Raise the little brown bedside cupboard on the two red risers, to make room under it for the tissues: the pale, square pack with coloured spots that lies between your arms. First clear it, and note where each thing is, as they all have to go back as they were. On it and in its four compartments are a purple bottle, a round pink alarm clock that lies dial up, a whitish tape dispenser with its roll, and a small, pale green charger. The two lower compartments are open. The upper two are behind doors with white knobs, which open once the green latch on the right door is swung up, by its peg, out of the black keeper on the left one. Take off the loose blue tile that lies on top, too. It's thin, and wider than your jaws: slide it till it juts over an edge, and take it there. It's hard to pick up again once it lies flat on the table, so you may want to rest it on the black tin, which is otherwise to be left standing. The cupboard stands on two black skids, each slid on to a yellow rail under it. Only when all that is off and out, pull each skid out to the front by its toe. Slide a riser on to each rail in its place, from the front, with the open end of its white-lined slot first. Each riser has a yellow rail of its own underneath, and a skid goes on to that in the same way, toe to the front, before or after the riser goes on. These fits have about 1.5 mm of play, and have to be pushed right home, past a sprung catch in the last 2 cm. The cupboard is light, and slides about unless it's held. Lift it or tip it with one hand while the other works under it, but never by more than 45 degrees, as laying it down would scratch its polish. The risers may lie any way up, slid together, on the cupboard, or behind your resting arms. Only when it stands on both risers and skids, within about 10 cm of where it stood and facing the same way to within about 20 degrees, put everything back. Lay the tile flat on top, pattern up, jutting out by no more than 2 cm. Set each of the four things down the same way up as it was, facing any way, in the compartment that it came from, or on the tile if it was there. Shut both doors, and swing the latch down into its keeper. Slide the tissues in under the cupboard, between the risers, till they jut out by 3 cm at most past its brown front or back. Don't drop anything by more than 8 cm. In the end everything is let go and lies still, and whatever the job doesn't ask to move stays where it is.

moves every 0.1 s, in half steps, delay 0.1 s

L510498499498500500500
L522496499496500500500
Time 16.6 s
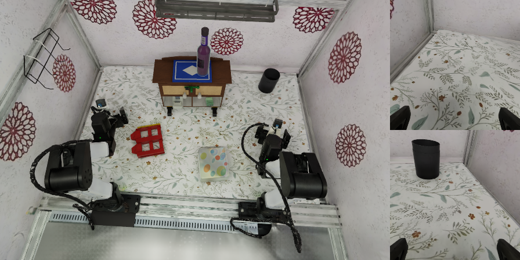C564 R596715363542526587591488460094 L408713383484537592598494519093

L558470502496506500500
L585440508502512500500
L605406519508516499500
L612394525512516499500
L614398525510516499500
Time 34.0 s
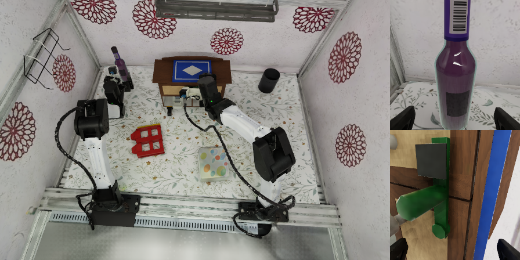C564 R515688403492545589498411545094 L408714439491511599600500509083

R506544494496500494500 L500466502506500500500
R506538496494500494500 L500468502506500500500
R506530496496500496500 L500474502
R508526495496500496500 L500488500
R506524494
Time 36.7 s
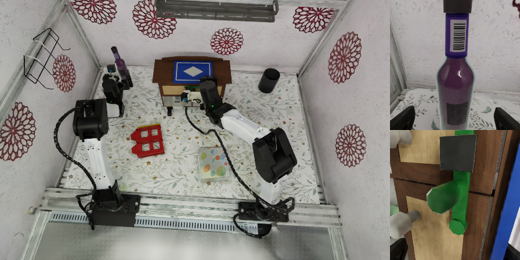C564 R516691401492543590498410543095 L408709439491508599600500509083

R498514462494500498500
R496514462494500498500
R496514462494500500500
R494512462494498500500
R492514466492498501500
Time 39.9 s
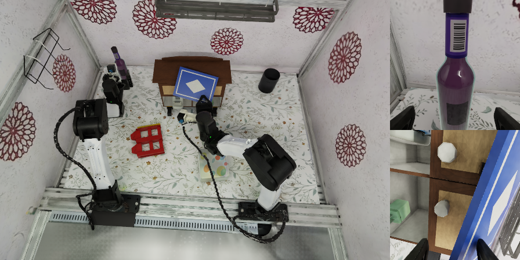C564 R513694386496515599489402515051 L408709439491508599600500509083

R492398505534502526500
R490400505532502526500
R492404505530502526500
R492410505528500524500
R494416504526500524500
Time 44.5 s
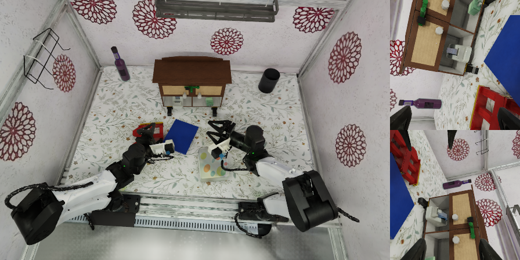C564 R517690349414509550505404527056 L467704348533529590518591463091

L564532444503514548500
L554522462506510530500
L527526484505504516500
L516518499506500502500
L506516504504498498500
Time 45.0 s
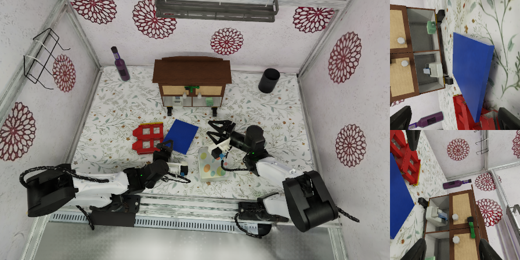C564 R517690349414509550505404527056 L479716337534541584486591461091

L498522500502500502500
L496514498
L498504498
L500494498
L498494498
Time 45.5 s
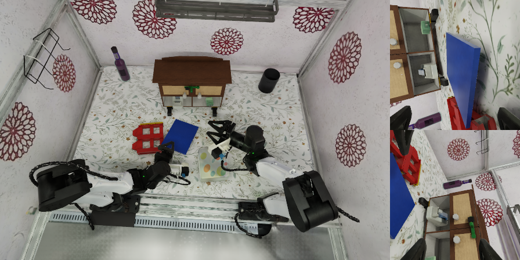C564 R517690349414510550505404528056 L479720337533542584485591461091

L498496498
L498496498
L498496498
L498496500
L498496500
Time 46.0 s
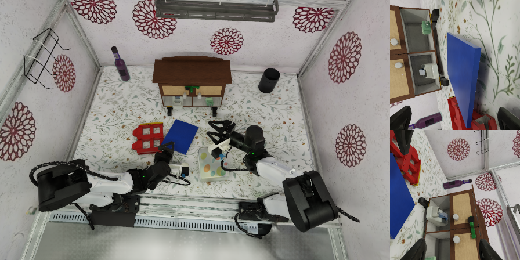C564 R517690349414510550505404528056 L479720337533541585485591462091

hold
hold
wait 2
L504500504500500498500
L511498507502502496500
L517500517
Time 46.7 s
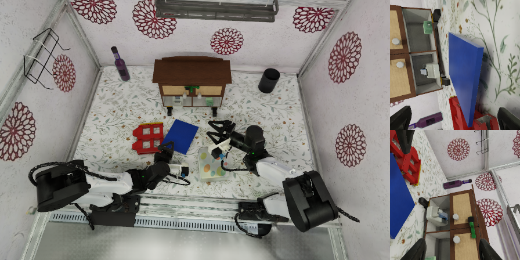C564 R517690349414510550505404528056 L479719337534540585485591462091

L522506525
L522508533
L527502538
L533494540502504494500
L535488540501506492500
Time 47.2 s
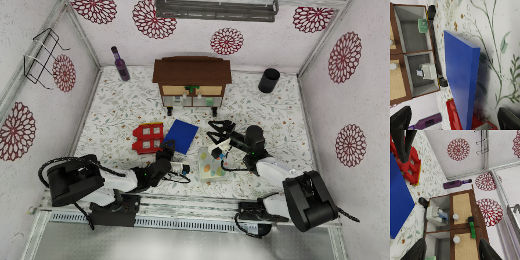C564 R517690349414510550505404528056 L479722340532542585483591462091

L533490538502504494500
L527494538500502494500
L524496530
L522494527500504494500
L521492519500504494500
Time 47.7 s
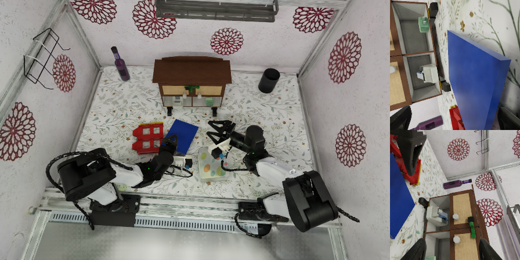C564 R517690349414510550505404528056 L482723347531541586484591462091

L519494513500504496500
L519494511
L517496509
L515496509
L515496509
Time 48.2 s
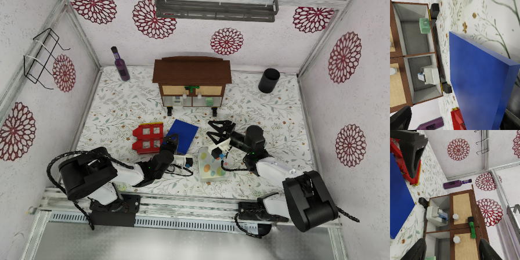C564 R517690349414510550505404528056 L482722348532541586484591462091

L512496507
L508496505
L504498502
hold
hold
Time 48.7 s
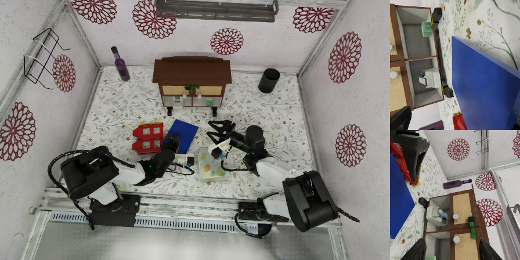C564 R517690349414510550505404528056 L484722349533541585485591462091

hold
L498500500500500500460
L498500500500500500460
L498500500500500500460
L498500500500500500460
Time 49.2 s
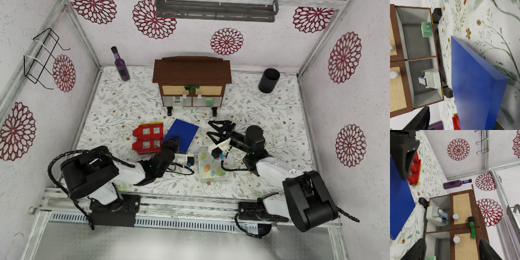C564 R517690349414510550505404528056 L484722349533541585485591462048

L498500500500500500460
L498500500500500500476
L498500498500500500493
L498506496498500502493
L498506496498500502493
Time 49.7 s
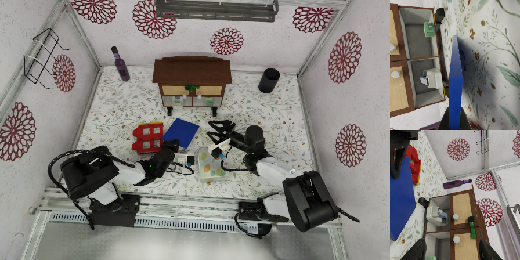C564 R517690349414510550505404528056 L485721349534540585486592463007

L498506496
L498506496
L496504496
L496502498500500502493
L496492498504500500493
L494484500506500500493
L494474500510500497493
L494466502514500495493
L496458504516500493493
L499448508519500491493
L499446510519498489493
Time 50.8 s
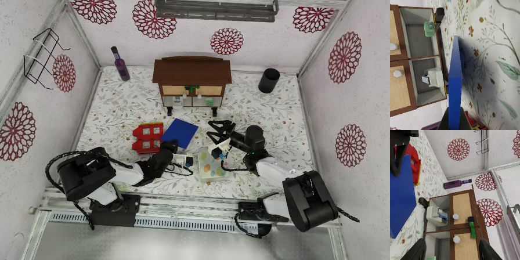C564 R517690349414510550505404528056 L483720348534539586483592465007

L503442512519498487493
L503446512517496485493
L503450512517496485493
L503456512515496485493
L503456512515496485493
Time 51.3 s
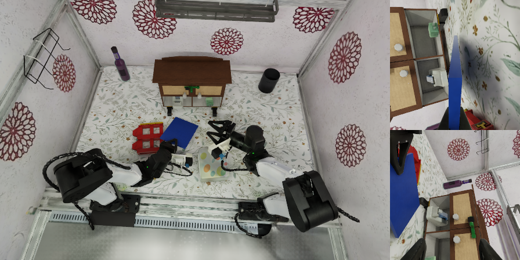C564 R517690349414510550505404528056 L483718348535537586482593467007

L503458512513494485493
L503458512513494485493
L503462512513496485493
L503466510511496487493
L502474506507498489493
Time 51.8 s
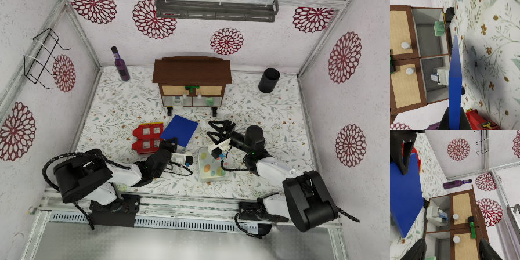C564 R517690349414510550505404528056 L483716349535533588486594470007

L500484504504498494493
L500494502
hold
L500504500
L500506500
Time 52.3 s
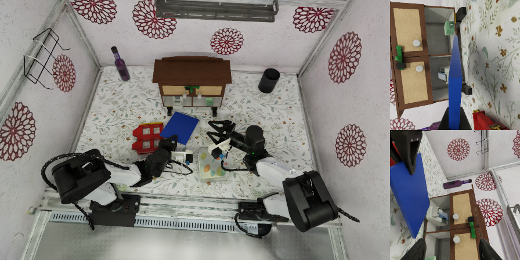C564 R517690349414510550505404528056 L483712350535528589490596473007

L500506498
L502506496490506497493
L503506492481512491493
L500486494472516478493
L500468496468518464493
L498456494463514452493
L501454492460510442493
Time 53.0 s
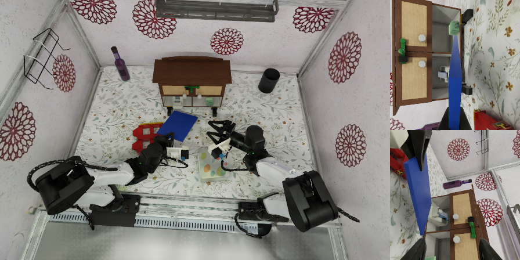C564 R517690349414510550505404528056 L480707352540531586502594466007

L507458488454508435493
L507458486451504429493
L505458484449500425493
L505456482449498423493
L505456482449498423493
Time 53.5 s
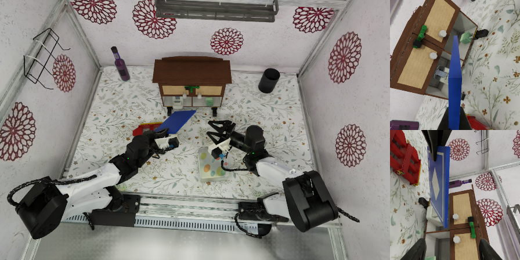C564 R517690349414510550505404528056 L476698351550531581539576447007

L503458482449496423493
L505460482449494425493
L505460482449494425493
L509464485449492425493
L509466489449490425493
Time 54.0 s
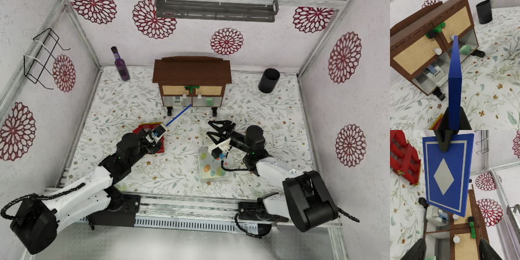C564 R517690349414510550505404528056 L472693350556529578570534437007

L511468491449488425493
L510468493449486425493
L510468493449486425493
L512468495449486425493
L514472497449486425493
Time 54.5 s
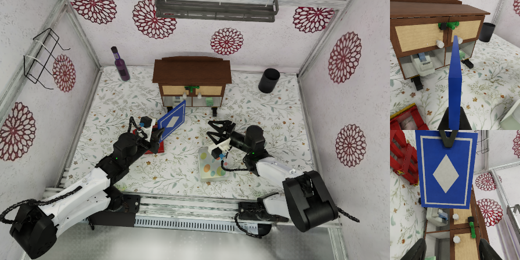C564 R517690349414510550505404528056 L471692349558529577582483445007

L514472497449484427493
L514472497449484427493
L512472497449484427493
L512474497449484427493
L512474497449484427493
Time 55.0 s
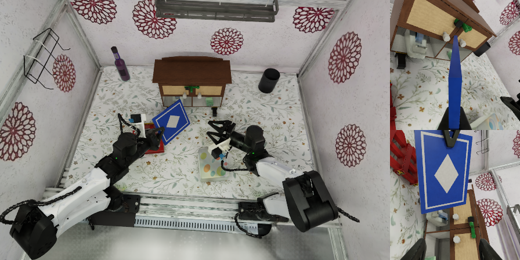C564 R517690349414510550505404528056 L471692349558529576571437469007

L514474497449484427493
L514474497449484427493
L512474497451484427493
L512474497451484429493
L514474497451486431493
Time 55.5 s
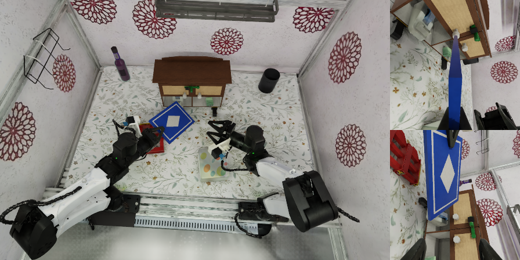C564 R517690349414510550505404528056 L471692348558529576541409503007

L514474497453486431493
L512472497464490446493
L512474497475494460493
L512472497486500475493
L512474497493502484493
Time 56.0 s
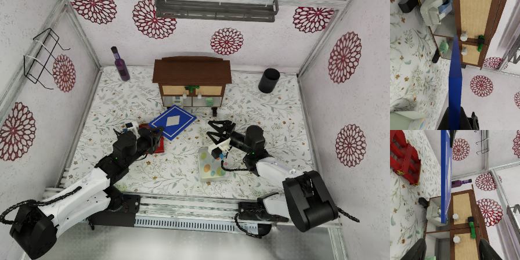C564 R517690349414510550505404528056 L472692348559528576510405528007

L512474497499504490493
L512472497502506494493
L512472497502506494493
L512476497502506496493
L510486497
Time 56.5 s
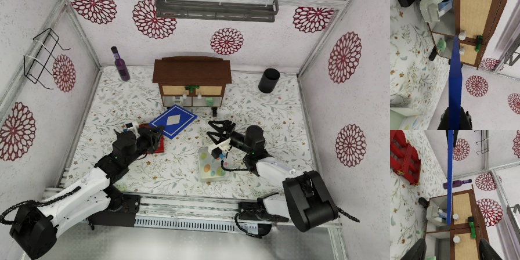C564 R517690349414510550505404528056 L472690348560527575505405530007

L506498498
L504504498
L502504498
hold
hold
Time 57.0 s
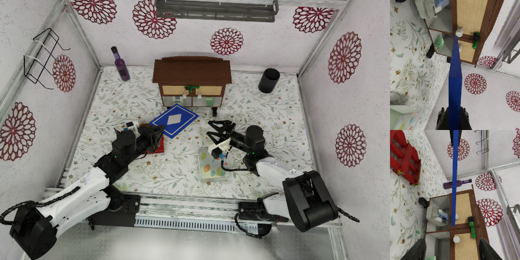C564 R517690349414510550505404528056 L473689348561527575504405530007

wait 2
R494498506
R491496513502502502500
R474498524500504502500
R458498537500506504500
R441496542
R435494544500504506500
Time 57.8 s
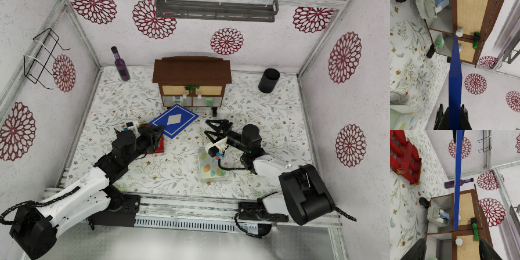C564 R515692351414511551505404528056 L473689348561527575504405530007

R438494540500502504500
R442494534500500504500
R450492529
R454494527
R463496522
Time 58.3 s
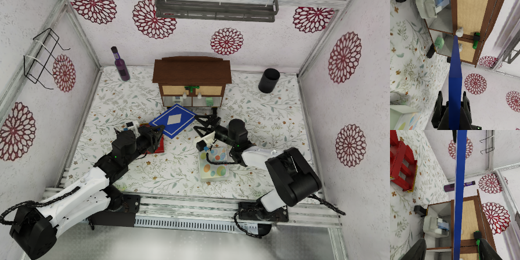C564 R503693358414511550505404529056 L473689348561527575504405530007

R469494520
R479494513
R485492509
R488494507
R488494507
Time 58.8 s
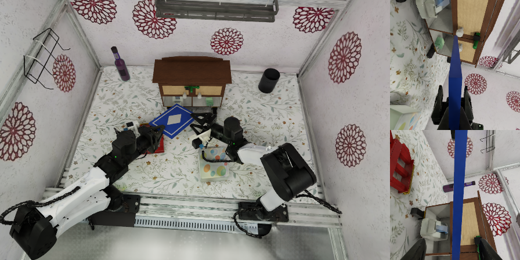C564 R500693360415510551505404528056 L473689348561527575505405530007

R488494505498498504460
R488494505498498504460
R490496503498498504463
R492498501500498502483
R496500500500500500495
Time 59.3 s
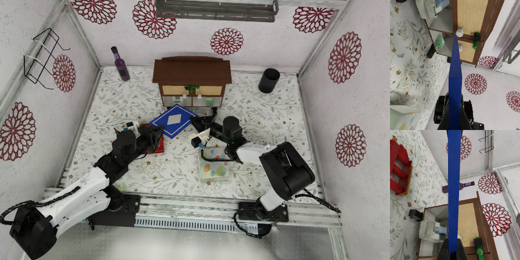C564 R499693361414510551506404529007 L473689348561527575505405530007

R496498500500500500495
R496498500500500500495
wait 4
L500500500500500498540
L500500500500500498540
L500504500500500500540
R506490504 L498518496494500502515
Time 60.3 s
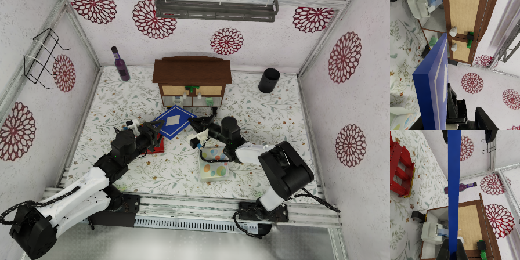C564 R497694360414511550505405530007 L473686349561523576503404527048

R508488503 L498526496492500505508
R508488503 L498526496492500505500
R504488502 L498524496492500505500
R504488502 L498524496492500505500
R504488502 L491530487491500509500
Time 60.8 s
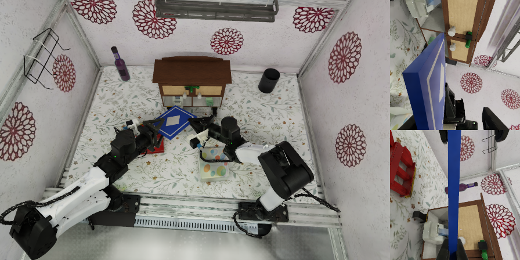C564 R497694360414512550505405531007 L473686349561523576502404527059

R504490502 L485536479487502509500
R502490500 L469526460489500509500
R500492498 L458518447491502509500
R500496498 L463500450496502504500
R500496498 L469494462500502502500
